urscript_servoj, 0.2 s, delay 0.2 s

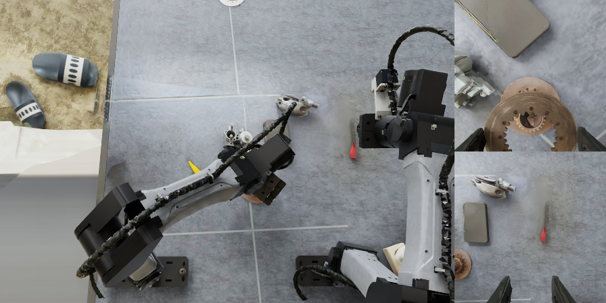R joints -11 70 73 -67 -5 -11, 275 -268 231, 45 0 -89, 1 -100 0, 39. L joints -54 93 59 -38 -4 -12, 215 -44 78, 25 -21 -95, -65 -76 0, 85. Camera -34 29 926, 35 1 -94, 0 -100 -1
servoj([-0.1977, 1.2224, 1.2689, -1.1619, -0.0954, -0.1892]) # right
rq_move(148) # right
servoj([-0.9402, 1.6199, 1.0375, -0.6623, -0.0743, -0.2153]) # left
rq_move(22) # left

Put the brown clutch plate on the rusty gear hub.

rq_move(146) # right
servoj([-0.9362, 1.6342, 1.0067, -0.6228, -0.0727, -0.2112]) # left
rq_move(133) # left
